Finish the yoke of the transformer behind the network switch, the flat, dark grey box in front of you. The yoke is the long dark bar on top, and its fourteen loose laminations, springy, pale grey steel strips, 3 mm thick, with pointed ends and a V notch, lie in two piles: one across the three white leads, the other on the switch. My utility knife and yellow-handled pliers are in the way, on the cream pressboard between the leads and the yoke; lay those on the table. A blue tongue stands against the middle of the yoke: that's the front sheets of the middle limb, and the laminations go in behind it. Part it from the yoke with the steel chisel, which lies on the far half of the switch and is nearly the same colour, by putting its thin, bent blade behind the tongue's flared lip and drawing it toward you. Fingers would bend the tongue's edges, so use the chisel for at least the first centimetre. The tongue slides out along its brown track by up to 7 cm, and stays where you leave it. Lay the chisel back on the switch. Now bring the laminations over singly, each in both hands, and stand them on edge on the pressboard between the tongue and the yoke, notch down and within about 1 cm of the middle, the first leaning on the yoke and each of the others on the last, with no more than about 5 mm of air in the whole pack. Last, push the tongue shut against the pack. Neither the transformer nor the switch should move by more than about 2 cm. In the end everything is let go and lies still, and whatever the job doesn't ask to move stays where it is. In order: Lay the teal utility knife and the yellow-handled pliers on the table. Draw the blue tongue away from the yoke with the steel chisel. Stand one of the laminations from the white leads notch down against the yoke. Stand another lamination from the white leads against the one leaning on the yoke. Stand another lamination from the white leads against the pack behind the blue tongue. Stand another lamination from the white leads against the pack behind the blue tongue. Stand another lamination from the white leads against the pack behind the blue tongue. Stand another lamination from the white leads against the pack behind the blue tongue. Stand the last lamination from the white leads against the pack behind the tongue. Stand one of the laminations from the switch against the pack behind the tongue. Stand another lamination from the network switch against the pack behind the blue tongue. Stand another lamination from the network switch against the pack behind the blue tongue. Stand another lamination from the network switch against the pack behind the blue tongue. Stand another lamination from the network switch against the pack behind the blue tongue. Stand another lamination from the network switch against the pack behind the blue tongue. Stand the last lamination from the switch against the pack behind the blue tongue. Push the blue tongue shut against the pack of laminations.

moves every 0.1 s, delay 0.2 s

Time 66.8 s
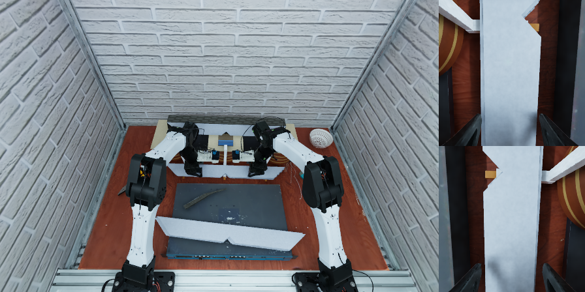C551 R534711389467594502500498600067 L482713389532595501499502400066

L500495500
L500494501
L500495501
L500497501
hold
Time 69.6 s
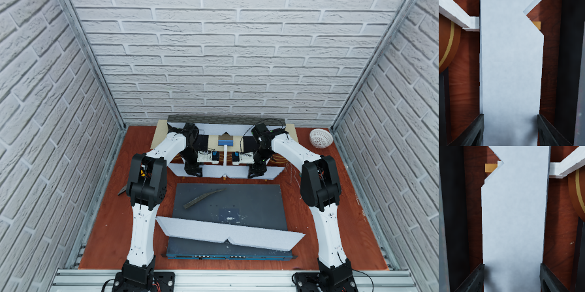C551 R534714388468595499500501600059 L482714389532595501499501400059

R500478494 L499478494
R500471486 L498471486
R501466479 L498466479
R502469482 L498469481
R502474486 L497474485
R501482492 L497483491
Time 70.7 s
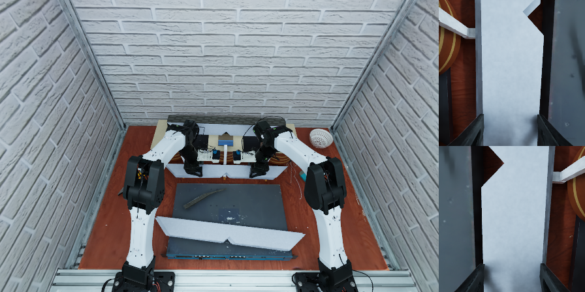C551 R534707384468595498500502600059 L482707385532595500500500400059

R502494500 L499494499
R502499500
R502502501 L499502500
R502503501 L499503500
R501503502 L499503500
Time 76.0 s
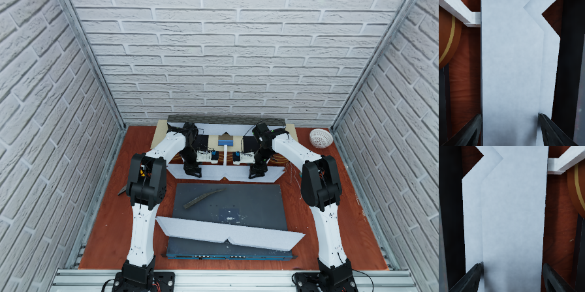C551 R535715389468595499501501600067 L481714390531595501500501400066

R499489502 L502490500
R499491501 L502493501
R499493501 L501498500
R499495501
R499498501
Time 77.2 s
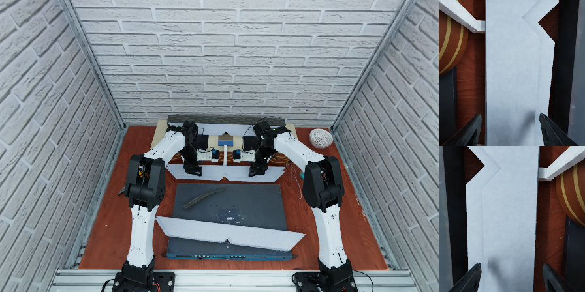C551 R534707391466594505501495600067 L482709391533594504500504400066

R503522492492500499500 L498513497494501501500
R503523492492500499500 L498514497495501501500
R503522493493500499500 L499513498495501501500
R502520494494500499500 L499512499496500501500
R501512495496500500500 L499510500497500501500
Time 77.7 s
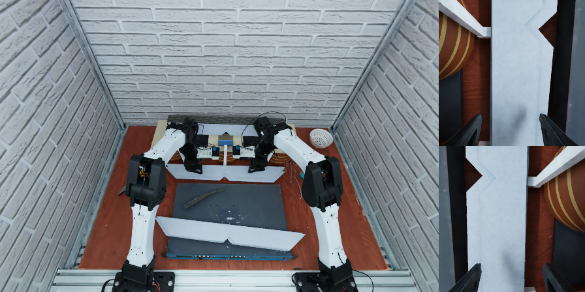C551 R534709391467594501501499600067 L482709391533594501500502400066

R500504497 L499506500
hold
L499498502
hold
hold
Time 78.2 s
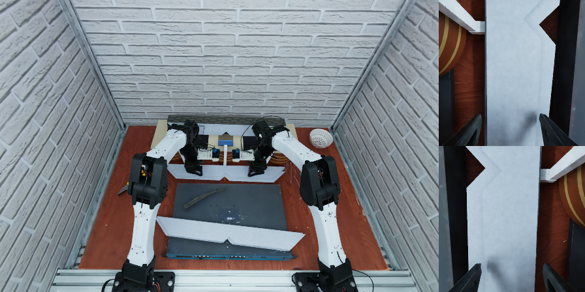C551 R534712390467594498501502600067 L482711390532595499500499400066

hold
hold
R500498501
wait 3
R500501501 L499503499
R501504501500499499500 L499506498498500500500
R501507500499499499500 L499509498
R501509500 L499512498497500501500
R501509500 L499510498497500501500
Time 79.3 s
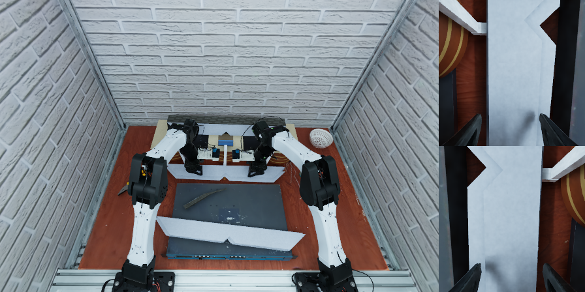C551 R534712389467594498501502600067 L482712390532595499499499400066

R501509500 L499507498
R500508501 L499503499
R500508501
R500507501
R500507501
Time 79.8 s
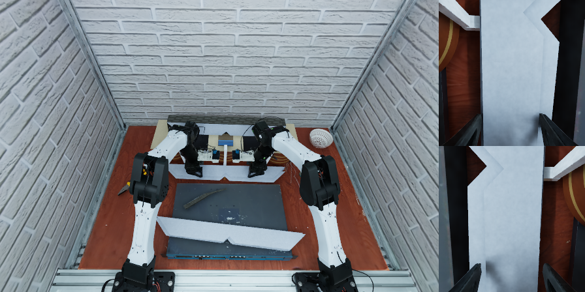C551 R534713389467594498501503600067 L482714390532595497499497400066

R501507501
R501505501
R500502501
hold
hold
hold
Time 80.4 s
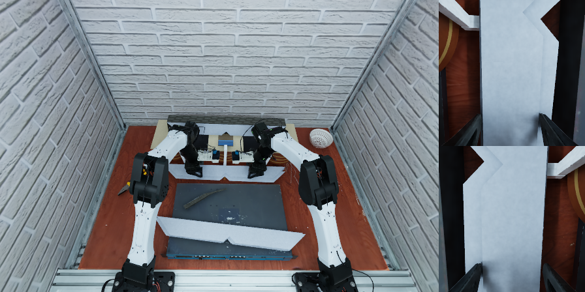C551 R534715389467594497500504600067 L482714390532595496499496400066

R501499501500500499475 L500500500500500500476
R500499501500500499475 L500500500500500500476
R500499501500500499484 L500500500500500500484
R501499501500500499484 L500500500500500500484
R501499501500501500484 L500500500500500500484
R501487494 L500488494
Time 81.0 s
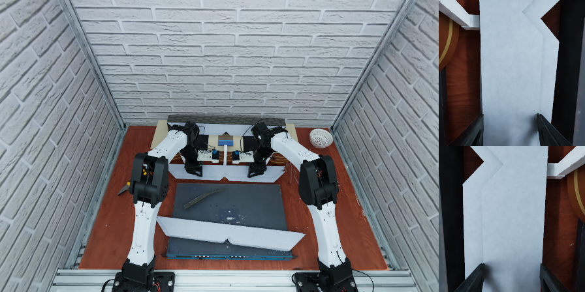C551 R534715389467595496500504600059 L482714390532595496499496400059

R501476488 L500476488
R501469477 L500470477
R502462467 L500463467
R503464472 L499466471
R502471484 L499474482
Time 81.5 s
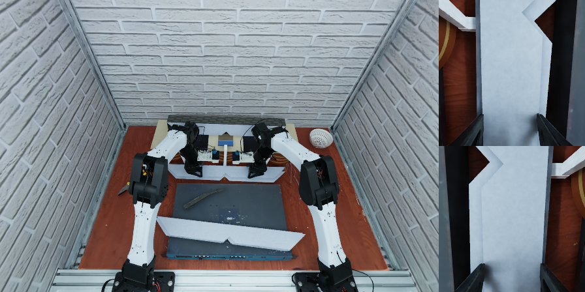C551 R534712385468595495500506600059 L482711386532595495499494400059

R503483493 L499485492
R503492494 L499494493
R503493494 L499494493
R502492495 L499494493
R502491496 L499493494
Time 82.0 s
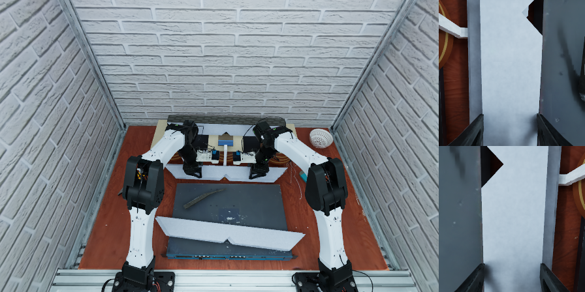C551 R534707382467594496500504600059 L482707383533594496499496400059

R502490499 L499492497
R502491500 L499493499
R501496500 L499497500
hold
R501503500 L499502499
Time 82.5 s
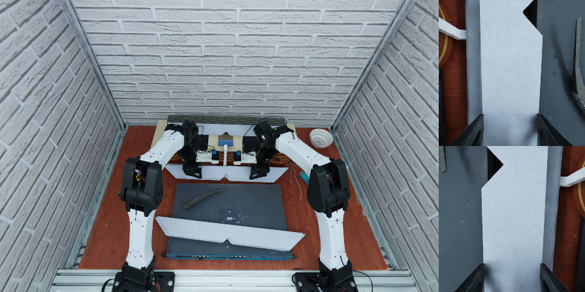C551 R534704381467594497500503600059 L482704382533594497499497400059

R501503500 L499502500
R500502500 L499502500
hold
hold
hold
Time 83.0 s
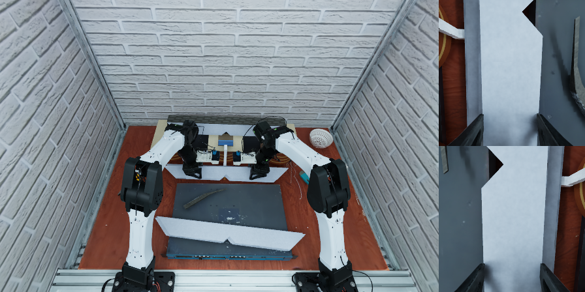C551 R534704381467595497500504600059 L482704381532595497499497400059

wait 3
R499491505507501499490 L499491507508501500490
R497481510515502499490 L497480513516502500490
R497473512522503499490 L497472515523502499490
R498465515528503500490 L497465517528502499490
R499465516530503500490 L499466517531502499490
R500470518531502499490 L500470519532501499490
R500475518531501498490 L501476518532501499490
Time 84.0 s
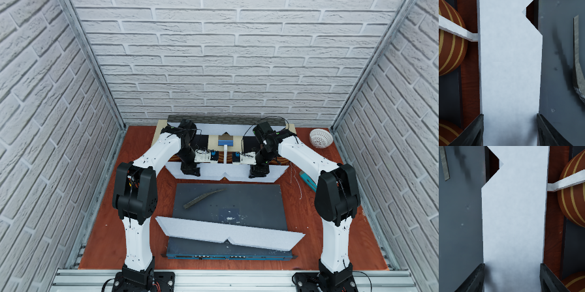C551 R533698380468593516502484599059 L481697382532593515497517401059

R500476519532501498490 L501476519532500499490
R500474520533501498490 L501474520533500499490
R500470520534501499490 L502470521534500500490
R500467522535501499490 L501468522535500499490
R501465522535501498490 L501466523536500499490
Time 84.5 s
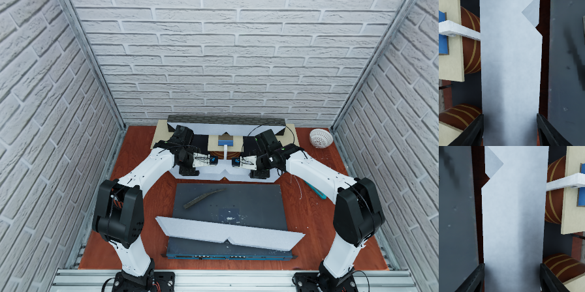C551 R533693380469585543502455589059 L480692382533585542497545411059

R500463523536500498490 L501465523536500499490
R501462524536501498490 L501463524537500499490
R501459525537501498490 L502460526537500499490
R501457526537501498490 L501458527538499499490
R501452531538501498490 L502454531538499500490
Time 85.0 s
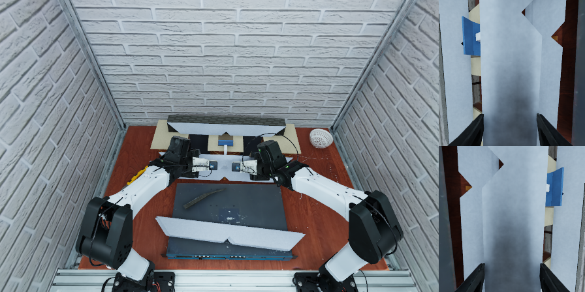C551 R533688383470567568502429570059 L480687385534567566497571430059

R501449534538501498490 L501451534538499499490
R501449543535501498490 L501450543535499499490
R501453549531500498490 L502454549532500499490
R501461551527500499490 L502463551527500499490
R499468554521500499490 L501469554521500500490
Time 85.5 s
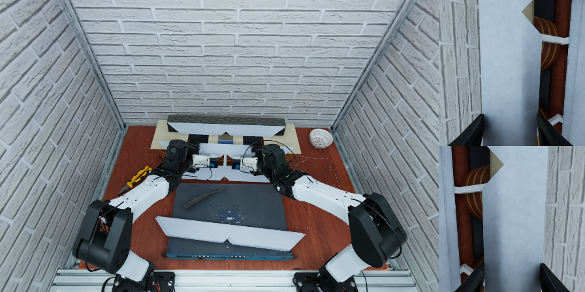C551 R533678393471541586501410544059 L481677395534541584498590457059

R499469555517499500490 L500470554518500500490
R498471556515499500490 L500472556515500500490
R498475541512498500490 L501477541512501500490
R498485539510498500490 L501487539510501500490
R498492541508498500490 L500493540509501500490
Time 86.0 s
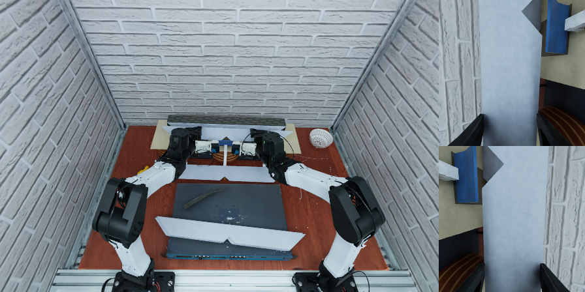C551 R534675412472531591501406533059 L482674414533531589498594467059

R498495547508498500490 L500497546508501500490
R498507538508498500490 L500509538508501500490
R498514526508498500490 L500515526508501500490
R498514518508498500490 L500516518508501500490
R497510515508498500490 L499512515509501500490
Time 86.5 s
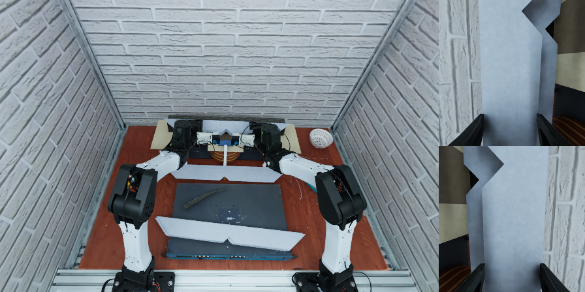C551 R534682423472532591501406533059 L482681425532532589498594467059

R497507513508498500490 L499509512509501499490
R497505511509498500490 L499507510509502500490
R498505510508498500490 L499506509508502500490
R498504509507498500490 L500505508508502500490
R499501508507498500490 L500503507507502500490
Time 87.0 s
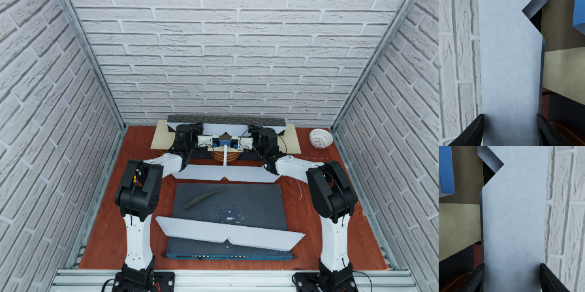C551 R534688426472530591501405532059 L482687427532530590499595468059

R499501508507498500490 L500503507507502500490
R499502508507498500490 L500503508507502500490
R499503509506498500490 L500505508506501500490
R499504509506498500490 L499506509506501500490
R498501508506498500490 L499502508506501500490
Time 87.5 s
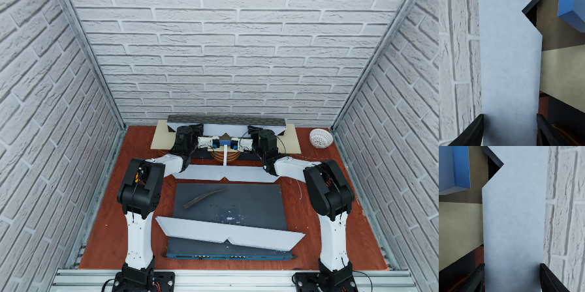C551 R534691427472530591501405531059 L482689428532530590499595469059

R498497508506498500490 L499499507507501500490
R498497507506499500490 L500499506506501500490
R498497507506499500490 L499499506506501500490
R498497507506499500490 L499499506506501500490
R498497507505498500490 L500499506506501500490
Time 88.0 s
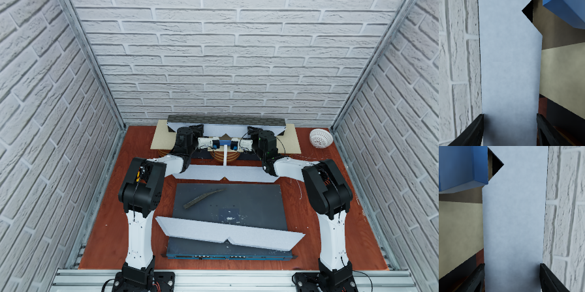C551 R534692427472529591500405530059 L482690429532529590499595470059

R498497506504498500490 L500499505505501500490
R499497504503499500490 L500499503503501500490
R499498502 L500498502
R499498501
R499498501
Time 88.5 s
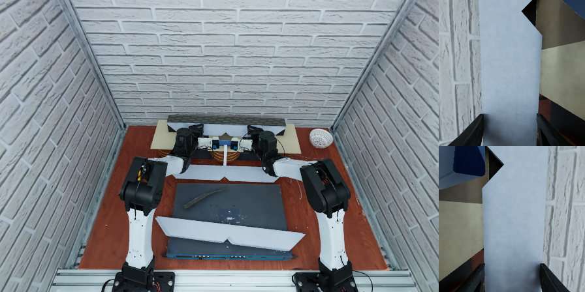C551 R534692429471525592500404526059 L482690430533525591499597474059

R499498501
R499498500
R500498500
hold
hold
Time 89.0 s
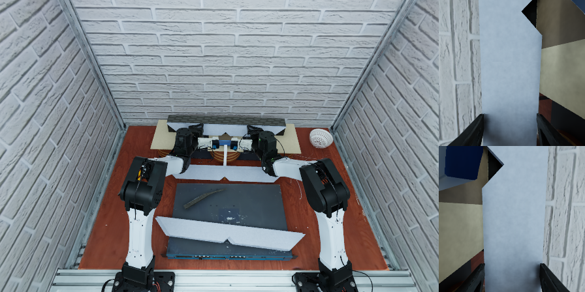C551 R534692429471525592500403526059 L482690430533525591499597474059

hold
R500498500
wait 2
R500498500500500500530 L500499500500501500530
R500499500500500500530 L500499500500501500530
R500499500500500500523 L500499500500500499523
hold
L502499499
L502499499
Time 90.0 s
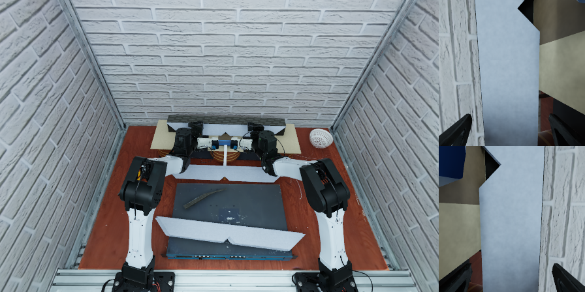C551 R534691429471525593500403526088 L481690431533525591496597475087

R500496485497500500500 L502494486497500497500
R501491472495500500500 L501490473494500498500
R501487465488500501500 L501486465487500499500
R500477465483500502500 L500476463482500499500
R496476467479500503500 L501472466479500499500
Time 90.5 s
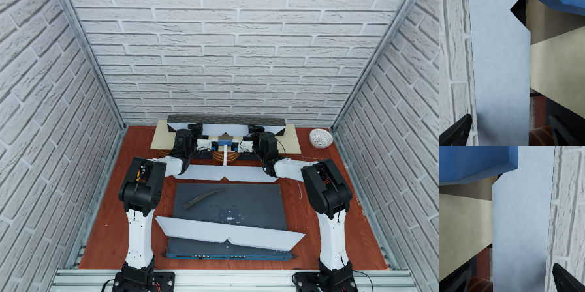C551 R536693424472531591498405532088 L480693426532532589497595468087

R495487466474500503500 L502481465476500500500
R495499465471500502500 L503493464473501500500
R495509462469499502500 L503504461470501501500
R495515458468499501500 L503509458469501501500
R495516456468498502500 L502509457469501500500
